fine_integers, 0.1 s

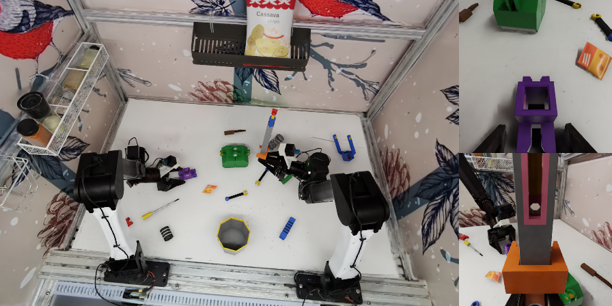R 379 -77 157, 27 96 1, 96 -27 0, 16. L 356 231 12, 29 -81 -50, -94 -34 0, 54. Camera -92 14 935, 53 3 -85, 8 -100 1
37910,-7659,15709,-13931,-10626,-14179,1589,35597,23063,1240,18924,-13351,10912,5369

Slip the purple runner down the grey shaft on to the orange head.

37927,-7655,15683,-13932,-10626,-14179,0,35628,23066,1254,18917,-13365,10934,1386
